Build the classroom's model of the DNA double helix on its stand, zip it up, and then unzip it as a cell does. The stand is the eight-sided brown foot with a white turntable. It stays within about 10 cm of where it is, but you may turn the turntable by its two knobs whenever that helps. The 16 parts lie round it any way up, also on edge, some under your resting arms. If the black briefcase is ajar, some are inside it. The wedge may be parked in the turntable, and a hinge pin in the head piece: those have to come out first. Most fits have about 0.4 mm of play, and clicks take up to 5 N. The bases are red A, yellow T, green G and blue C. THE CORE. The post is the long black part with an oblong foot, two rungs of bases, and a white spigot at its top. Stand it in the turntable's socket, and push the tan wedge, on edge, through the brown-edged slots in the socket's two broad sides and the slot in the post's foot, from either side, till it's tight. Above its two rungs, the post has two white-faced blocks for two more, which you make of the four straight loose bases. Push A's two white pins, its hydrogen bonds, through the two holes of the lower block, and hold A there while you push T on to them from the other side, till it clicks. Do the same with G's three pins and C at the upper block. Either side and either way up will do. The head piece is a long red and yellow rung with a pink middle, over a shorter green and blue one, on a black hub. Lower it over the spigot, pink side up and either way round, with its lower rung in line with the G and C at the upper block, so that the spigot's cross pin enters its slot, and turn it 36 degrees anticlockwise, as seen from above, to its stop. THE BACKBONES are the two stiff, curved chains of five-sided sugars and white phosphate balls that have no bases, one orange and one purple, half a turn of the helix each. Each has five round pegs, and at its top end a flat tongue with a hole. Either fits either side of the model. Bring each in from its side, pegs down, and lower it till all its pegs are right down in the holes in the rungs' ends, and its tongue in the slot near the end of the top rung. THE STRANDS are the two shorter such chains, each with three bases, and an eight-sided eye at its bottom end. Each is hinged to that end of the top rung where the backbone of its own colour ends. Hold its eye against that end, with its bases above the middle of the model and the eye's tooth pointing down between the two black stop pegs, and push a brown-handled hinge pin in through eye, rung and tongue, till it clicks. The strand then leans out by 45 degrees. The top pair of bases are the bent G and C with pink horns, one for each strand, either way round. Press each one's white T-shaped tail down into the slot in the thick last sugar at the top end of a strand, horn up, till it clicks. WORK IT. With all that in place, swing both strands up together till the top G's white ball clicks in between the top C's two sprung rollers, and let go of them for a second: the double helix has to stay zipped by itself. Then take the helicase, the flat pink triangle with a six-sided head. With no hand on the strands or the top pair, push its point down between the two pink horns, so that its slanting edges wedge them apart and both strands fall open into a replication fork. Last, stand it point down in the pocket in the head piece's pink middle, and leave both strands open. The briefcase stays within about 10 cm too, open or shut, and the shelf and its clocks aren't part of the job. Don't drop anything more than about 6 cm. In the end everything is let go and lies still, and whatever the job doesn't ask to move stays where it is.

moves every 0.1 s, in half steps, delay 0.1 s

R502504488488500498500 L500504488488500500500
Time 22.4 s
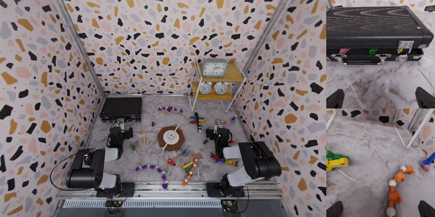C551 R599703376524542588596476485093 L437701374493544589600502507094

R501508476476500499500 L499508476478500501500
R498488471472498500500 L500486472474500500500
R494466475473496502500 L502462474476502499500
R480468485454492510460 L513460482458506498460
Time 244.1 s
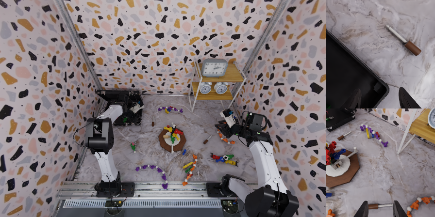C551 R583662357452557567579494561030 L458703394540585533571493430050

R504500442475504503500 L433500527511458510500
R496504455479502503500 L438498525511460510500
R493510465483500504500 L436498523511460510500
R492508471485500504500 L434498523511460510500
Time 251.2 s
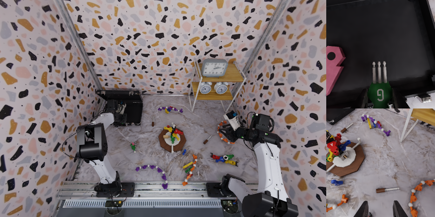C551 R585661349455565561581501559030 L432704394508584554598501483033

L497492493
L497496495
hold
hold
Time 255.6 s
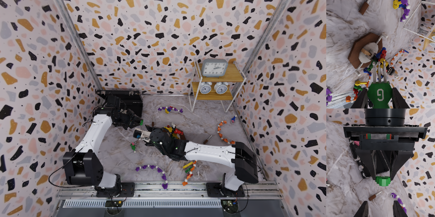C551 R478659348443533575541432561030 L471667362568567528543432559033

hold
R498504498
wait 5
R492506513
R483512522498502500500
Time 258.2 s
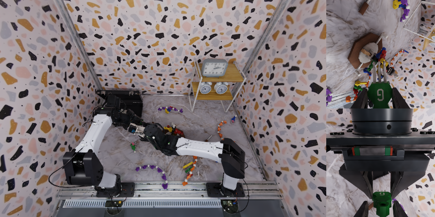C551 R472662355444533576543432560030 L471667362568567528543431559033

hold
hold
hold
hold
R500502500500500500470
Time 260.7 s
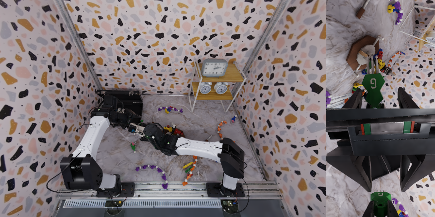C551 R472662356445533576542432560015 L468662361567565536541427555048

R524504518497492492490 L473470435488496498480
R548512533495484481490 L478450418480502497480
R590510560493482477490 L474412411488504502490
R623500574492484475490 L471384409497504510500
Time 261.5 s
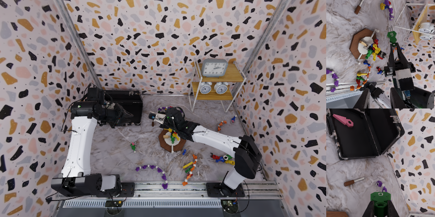C551 R500662375448544573533431565015 L465641350562571535553430548028

R641512506486478486490 L590608545515560563500
R644512495488478488490 L597608542519560561500
R643512474487478492490 L603602525526560558500
R641510460488476496490 L605600513528558557500
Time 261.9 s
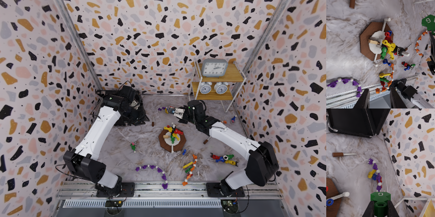C551 R526662381449550570529433569015 L484656354549585517583448520028

R636510441490476501490 L605596499531558553500
R632510428489476505490 L604594491531556551500
R620510408493476509490 L605594475532556547500
R612508397496476514490 L605592461532556543500
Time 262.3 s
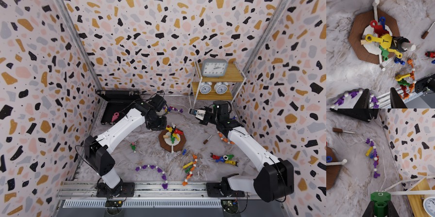C551 R554661377448551568529435571015 L506670349534593513593468484028

R599508387500480516490 L576576463527544534500
R589504388505486519490 L551560471520534527500
R570504393507492519490 L533546483519524521500
R557504399511496520490 L530542490519522519500
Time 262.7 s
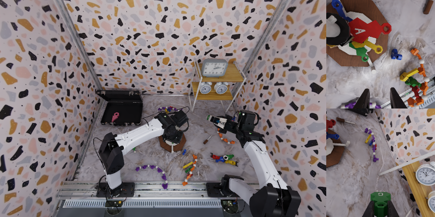C551 R579660362447543573537434565015 L523682339524596515588485456028

R533506414510496518490 L536548489520520517500
R519510428508496515490 L540558486518522517500
R495510451504492513490 L538564489516520516500
R484510469499488510490 L536566491516518516500
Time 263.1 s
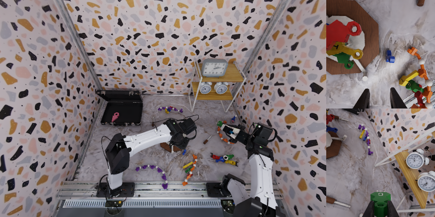C551 R587660352450536579543431558015 L530687335522596518584491446028

R481508481497488510490 L525564496512512514500
R484508486495490509490 L516560500508508511500
R486506486495492507490 L507556505506506511500
R488508488495492507490 L505556507506504511500
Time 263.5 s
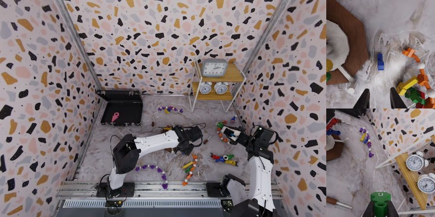C551 R586660350447534578542431559015 L537696332520596519580496440028

R489506490495494505490 L503560508506504513500
R493504493497496504490 L501564506504504513500
R497502495 L495550507505504511500
L489534506505502511500
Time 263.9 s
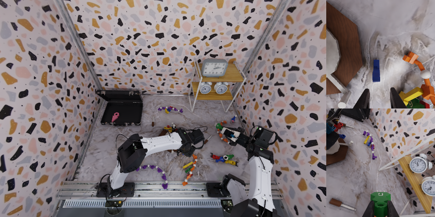C551 R585660349445534576542433561015 L539703332518597519579498439028

L487518508505502509500
L487514508505502507500
L487514506505502509500
L485514506505502509500
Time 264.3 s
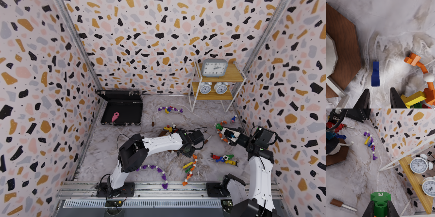C551 R584660349444534576542433561015 L539704333518596520579498438028

L485514504505502509500
L488514502503500507500
L492510501
L498504502
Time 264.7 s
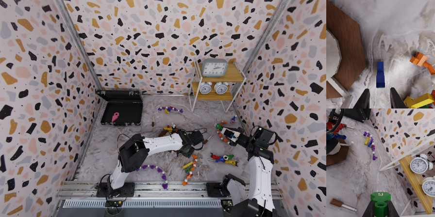C551 R584660349444534576542433561015 L538705333515597521579502438028

hold
hold
hold
L508514501496502499500
L514526504494502499500
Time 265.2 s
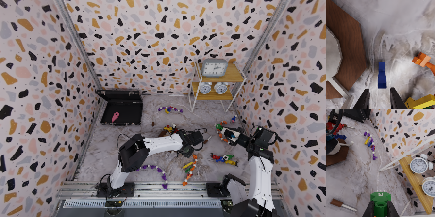C551 R584660349444534576542433561015 L538706333514597522578502438028

L516530504494502499500
L515524506494500499500
L515514506494500497500
L515508508495500495500
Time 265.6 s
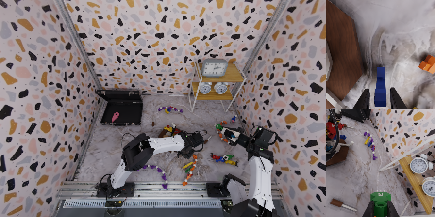C551 R584660349444534576542433561015 L538712333511597519578504437028

L515506506495500495500
L513502508495500495500
L513504510497498495500
L512504512496498497500
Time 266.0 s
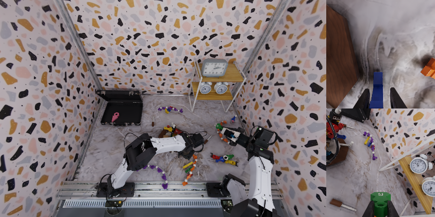C551 R584660349444534576542433561015 L539715333510598518577503437028

L510502512496498497500
L508498511497498495500
L505492509497498495500
L505490509497498495500
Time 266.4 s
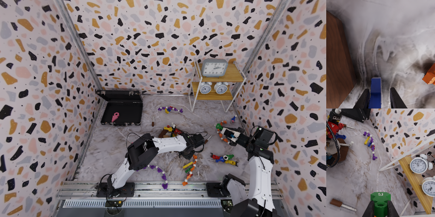C551 R584660349444534576542433561015 L540717334510598518577504436028

L503490508497496495500
L503490508497496495500
L503490507
L503492505
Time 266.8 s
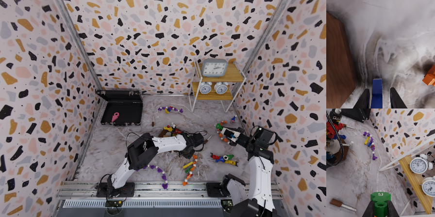C551 R584660349444534576542433561015 L540716334511598517578502437028

L502496500
hold
hold
hold
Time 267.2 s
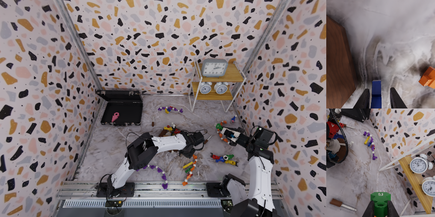C551 R585660349445534576542433561015 L541715335512598517578501437028

L496500499500500500472
L498500500500500500472
L498500500500500500490
L498500500500500500490
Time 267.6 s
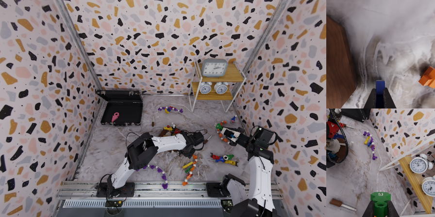C551 R585660349445534576542433561015 L541715335512598516578501437011

L498500500500500500490
L490486497499500504490
L485474492497500508490
L489458494497500506490
L498444500500500500490
L506436503
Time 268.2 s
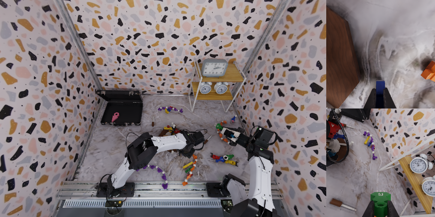C551 R585660349445534576542433561015 L539713334509598515578502437011

L508432503503500494490
L508442503503500492490
L504456501503500494490
L502466500
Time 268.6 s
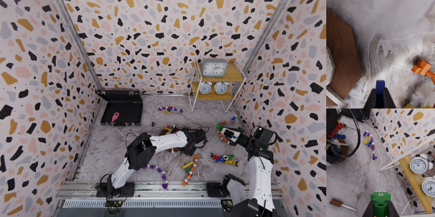C551 R585660349445534576542433561015 L540708335509598515578502437011

L504468501503500494490
L506468503505500493490
L508470503505500493490
L506472503503500492490
